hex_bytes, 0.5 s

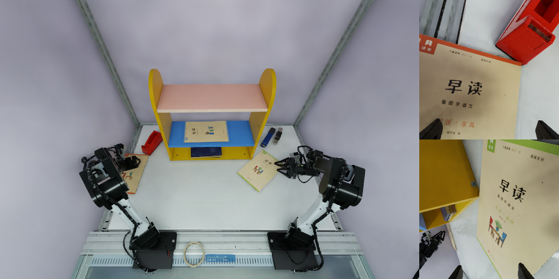R 389 816 479, -71 55 44, 46 84 -30, 49. L -440 834 513, 15 75 64, 96 -27 9, 85. Camera 894, 1 77 64, 100 -1 0

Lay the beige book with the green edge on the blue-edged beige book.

B9B8687B97906F774F73E7FD8068047FC804801104
